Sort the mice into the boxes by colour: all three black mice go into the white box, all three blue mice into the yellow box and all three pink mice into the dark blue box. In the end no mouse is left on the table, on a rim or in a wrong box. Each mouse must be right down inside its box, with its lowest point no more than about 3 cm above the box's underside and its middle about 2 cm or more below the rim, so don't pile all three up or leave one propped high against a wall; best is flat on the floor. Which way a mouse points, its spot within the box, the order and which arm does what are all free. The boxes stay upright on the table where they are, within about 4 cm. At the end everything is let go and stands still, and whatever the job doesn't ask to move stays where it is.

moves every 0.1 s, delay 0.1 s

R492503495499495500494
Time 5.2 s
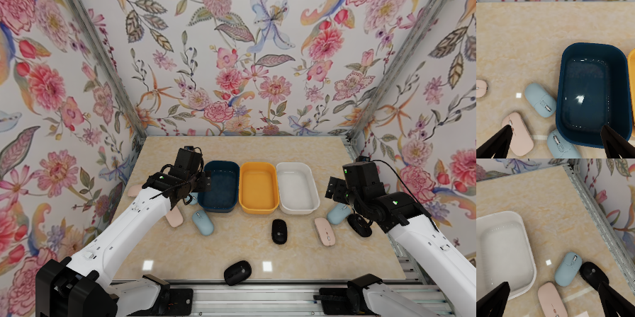C550 R592643336529570565594494465091 L462652351496577564600502504091

R485507491498489501494
R472513483495480501500
R463514477494472502500
R453516472493465502500
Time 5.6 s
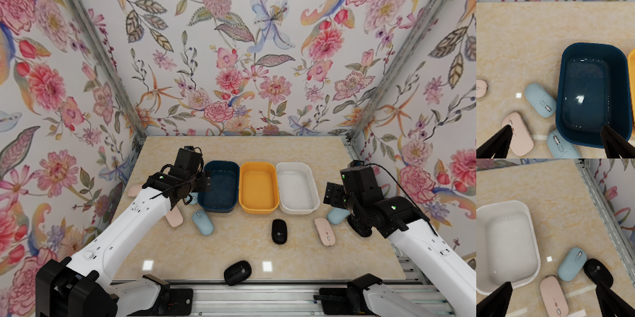C550 R587647333521573565597494476086 L462652351496577564600502504091

R448520469491461501500
R444522468490458500500
R444523467490457499500
R443523469490457498500
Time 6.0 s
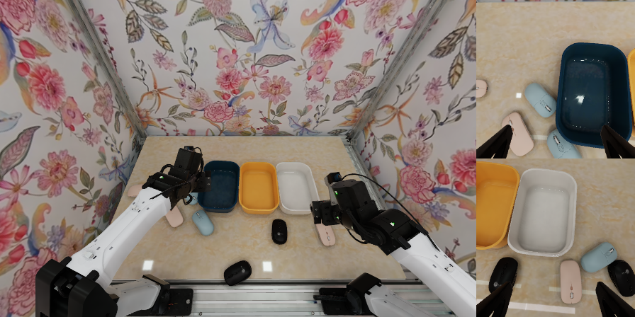C550 R569654323492580560598495520086 L462652351496577564600502504091

R442523470491457498500
R442523470491457497500
R443523469492457497500
R442516470495457498500
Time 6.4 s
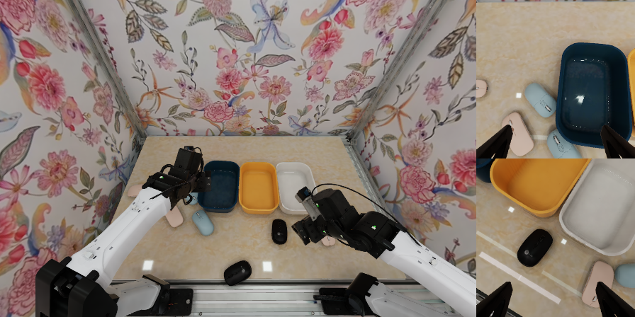C550 R552663313474587541580496560086 L462652351496577564600502504091

R440510472497457499500
R439511472497457499500
R439510472497457498500
R437509473498457499500
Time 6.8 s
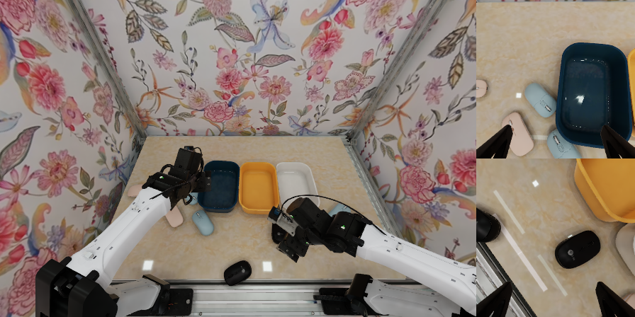C550 R537670304467592522551497586086 L462652351496577564600502504091

R438509472499457499500
R441511470499457497500
R445513469499457496500
R447513470500458496500
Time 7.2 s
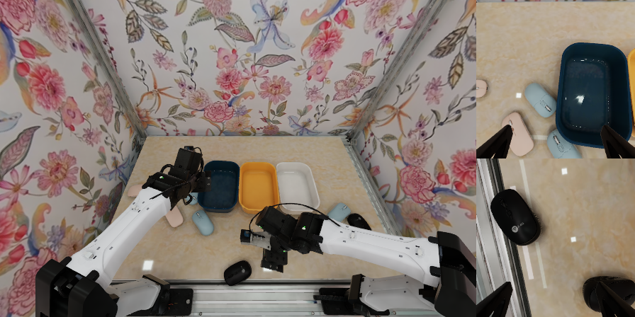C550 R518678293469595502505499600086 L462652351496577564600502504091

R451513471500460496500
R459510475500465496500
R468508478500470496500
R480504484500478497500
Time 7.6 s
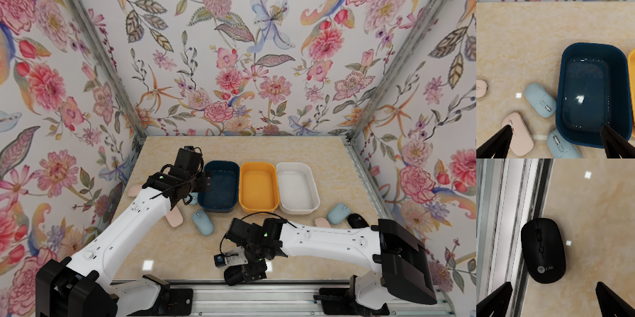C550 R503683286475597494470498595086 L462652351496577564600502504091

R488502488499484497500
R495500491498490498500
R498500493498494498500
R500500493498496499500
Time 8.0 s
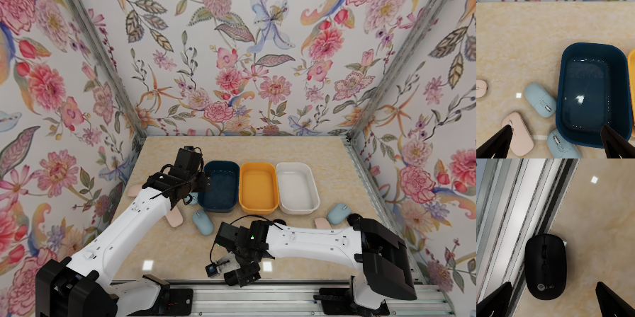C550 R500684285477597492460498591086 L462652351496577564600502504091

R500499493498497499500
R500499494497497499500
R500499494497497499500
R499499495498498499500
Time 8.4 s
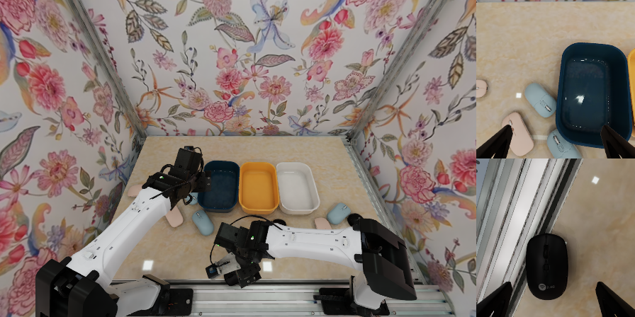C550 R500684284477597492458498591086 L462652351496577564600502504091

R499500496
R499500497
hold
hold
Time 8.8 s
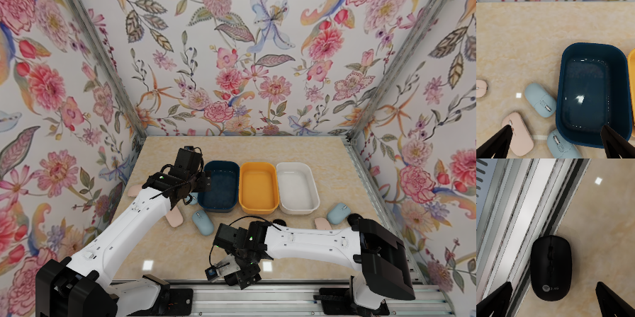C550 R500684283478597490457500590086 L462652351496577564600502504091

hold
hold
R494512502501501503500 L493510497497497501491
R488524503502502506500 L487519495493493501491
R494534501501503504500 L478529490489488500494
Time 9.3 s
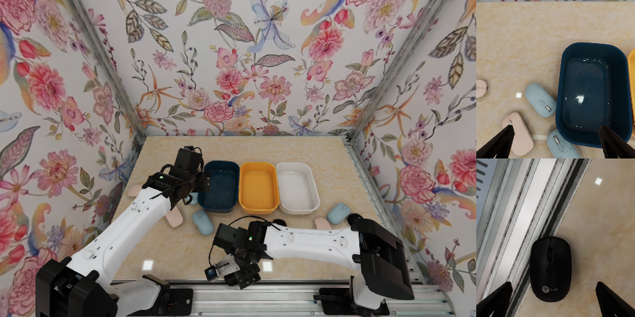C550 R498685283476597490457498590086 L461653351495577563600502505083

R503539497500503500500 L471536486486484500500
R508531496499503498500 L466543480483480497500
R508523497500502498500 L465547476482478495500
R505514499500502499460 L464548475481476494500
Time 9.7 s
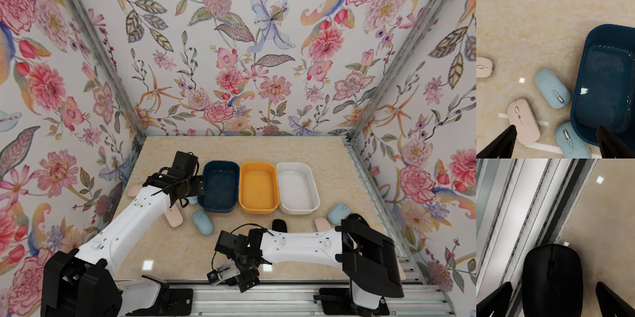C550 R500696282479597489457501590086 L451664347486585550597502522082

R503509499500502499460 L465548475482476493500
R503506500500502500460 L468543478484477492500
R503506500500502499460 L471539480486479491500
R503506500500502499460 L478531484489483492500
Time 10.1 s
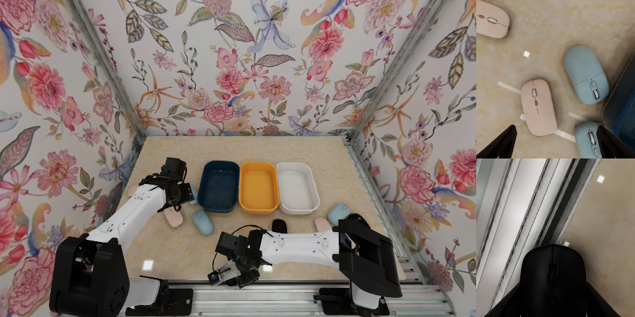C550 R500696282479597489457501590059 L439677341482593532589502545082

R503506500500502499460 L484525487491487493500
R503506500 L491518490493491495500
R504506500 L494513493495493496500
R501487502501501502490 L497509494496496497500
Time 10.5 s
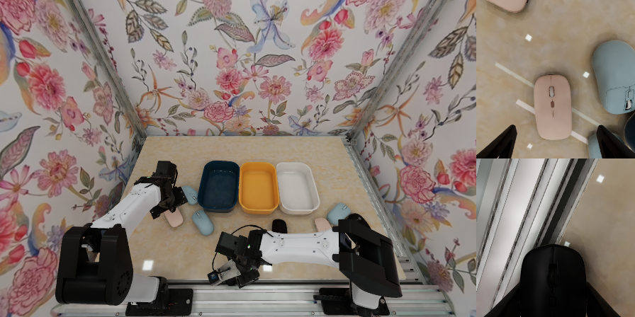C550 R500696282478597490458501591059 L435683339484596523584501554082

R498469504502501504490 L498506495497497498500
R504449513502502504490 L499505495498498499500
R509429522502503504490 L499505495498498499500
R517421539503504505490 L499505495498498499500
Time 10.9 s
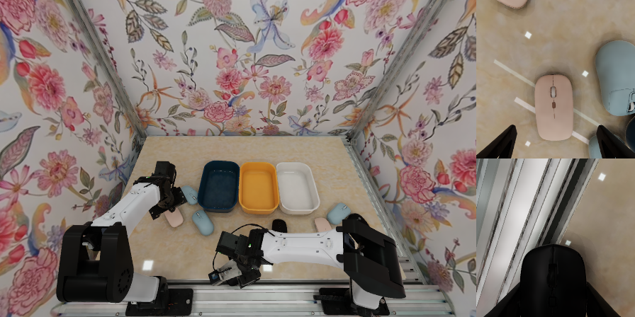C550 R501692282479597489459501591059 L434683339485596523584500555082

R529425551504505505490 L499505496498498499500
R545446558503506501490 L499504496
R553462559502505499490 L499503497
R553480560501504498490 L500502498
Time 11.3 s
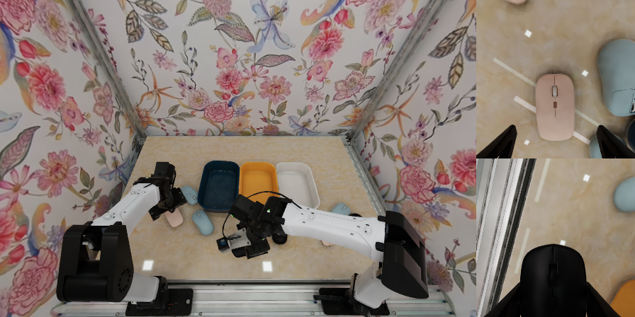C550 R509674301474596495470496595059 L434684338485596522583500556082

R550489561501503499490 L500501498
R547490562502502500490
R544490563502502501490
R543491565503502502490
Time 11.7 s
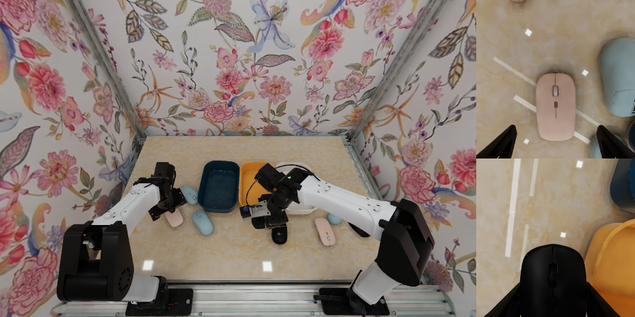C550 R528673326477597499482497598059 L434684338485597522583500556082

R544491564503502502490
R544490564503502502490
R543490564503503502490
R542491563503503501490
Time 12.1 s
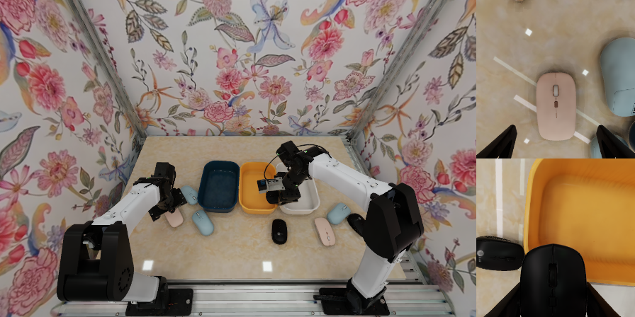C550 R543673349476597504492493599059 L434684338485597521583500556082

R542492561502503501490
R540495558501502501490
R538497554501502501490
R531502541500501501490
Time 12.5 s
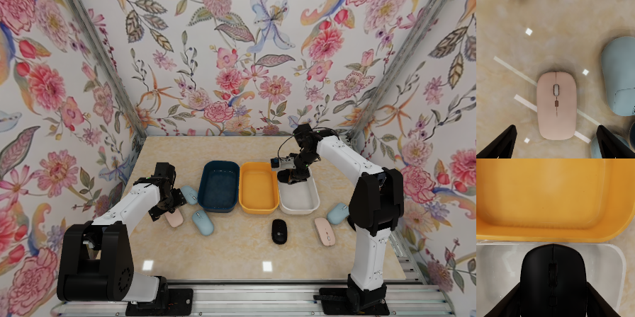C550 R556674370476597509499490599059 L434685337485597521583500556082

R523504530499501501490
R513505515
R505504506
hold
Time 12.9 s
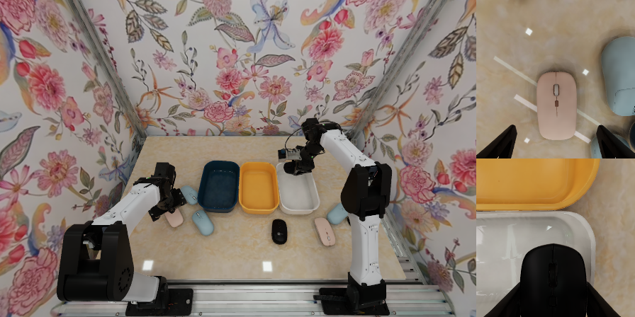C550 R564679381476597510503490599059 L434685337485597521583500556082

R500495498
R500493499
R500494499
R500494499
R500494499
R500494499
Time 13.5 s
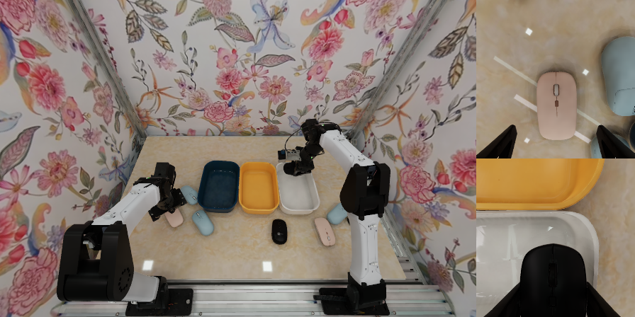C550 R563678381476597510502491600059 L434685337485597521583500556082

R500495499
R500497499
hold
hold
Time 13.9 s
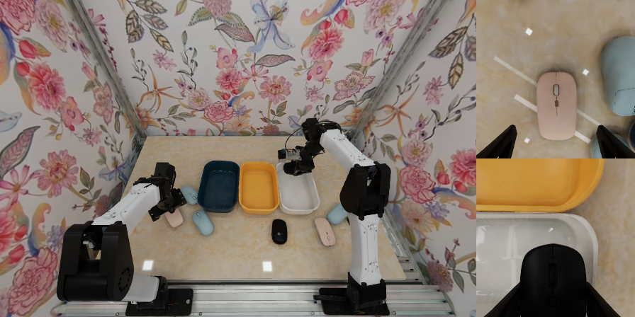C550 R563677381475596509501491600059 L434685337485597521583500556082

hold
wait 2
R499511511505500500490 L500506511504500500500
R497522522510500501490 L499512522508499500500
R499537515507501500490 L499523518506499501500
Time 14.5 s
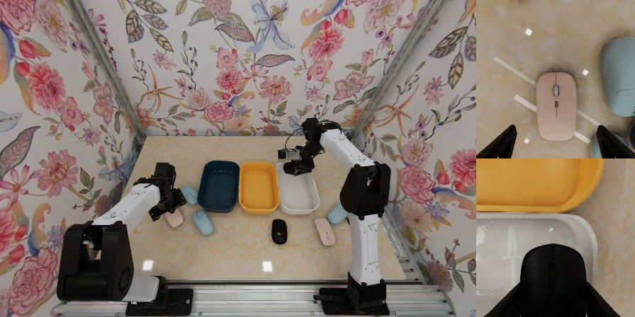C550 R563679382475596511501489599059 L434686339485596523583499556082

R500547504502501500490 L499532510502499501500
R502542498499501499490 L499530502499499501500
R502536497499501499490 L499524501
R502527496499501499490 L499517502500498501500
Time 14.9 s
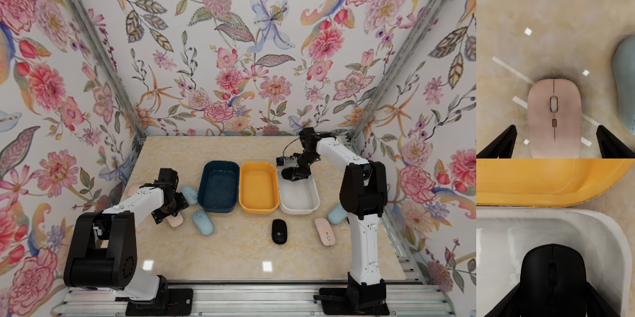C550 R563692381475596510501490600059 L434695338485597521582501557082

R502522494498501499490 L498514501500498501500
R502515496498501499514 L498509501500498501460
R502511498499501499507 L498506501500499501460
R502509498499501499506 L499503503500499501460
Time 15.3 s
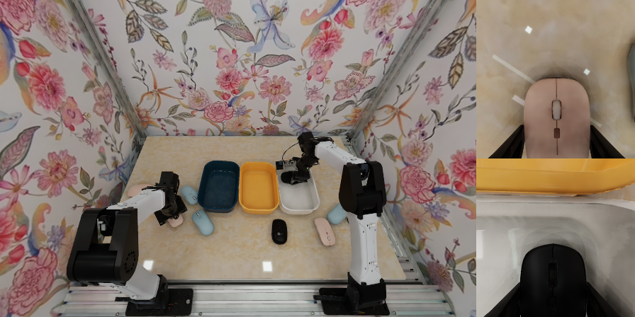C550 R563695380475596509501491600068 L434698337485597520582501557054

R502509498 L499503503501499501460
R502509497 L499503503501499501460
R502509496 L498503503501499501460
R502508496 L498503503
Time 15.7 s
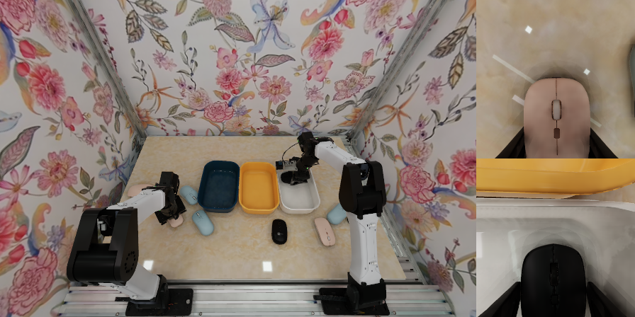C550 R563695380475596509501491600066 L434698337485597520582501557055

R501484500501502500500 L498484508503499501490
R501459504505502500500 L499465511506499501490
R505438498505507499500 L503442513506500501490
R508420493505511499500 L508423512506500501490
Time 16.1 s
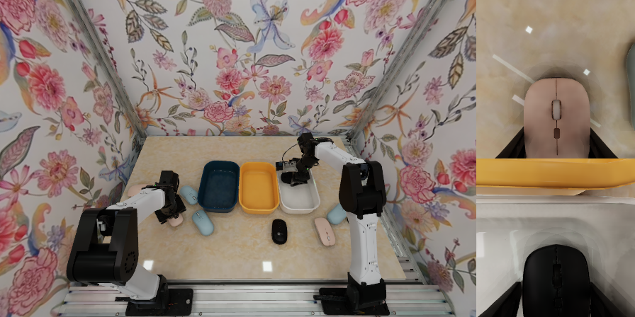C550 R563694380475597508502492600066 L434693339485597521581500558055

R514416476504520499500 L520426518504493500490
R518423462503529499500 L532440518499486499490
R523446446500537500515 L544464523497478496490
R526466441498542500515 L548481528497471495490
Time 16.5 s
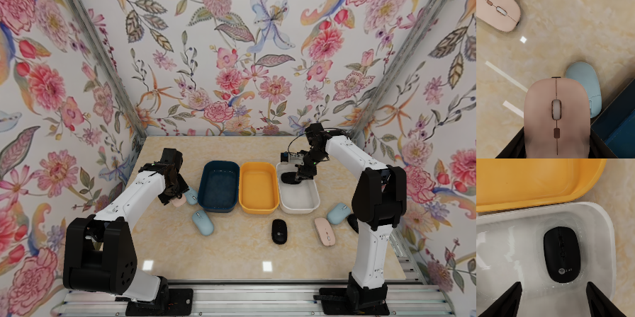C550 R566675372477596515519489598069 L442673350485594529578494562055

R527482443499546501509 L550492531499467494490
R527487450501548501500 L550493535502464495490
R527488453504549501500 L549492538504463495490
R527487456505549501500 L547493539504462496490
